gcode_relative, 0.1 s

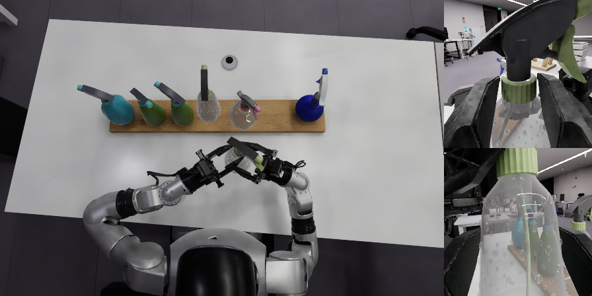R 254 -53 210, 37 87 32, 93 -38 -4, 58. L 251 -42 266, 53 -84 14, -84 -54 -2, 28. Camera 140 -20 859, 20 2 -98, 1 -100 -2

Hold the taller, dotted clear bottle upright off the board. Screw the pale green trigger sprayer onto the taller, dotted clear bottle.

T1 G91 G1 X-5.0 Y3.4 Z1.6 A-0.1 B0.1 C3.3 S17.9
T2 G91 G1 X-4.7 Y3.3 Z2.0 A-0.1 B0.0 C-3.8 S23.0
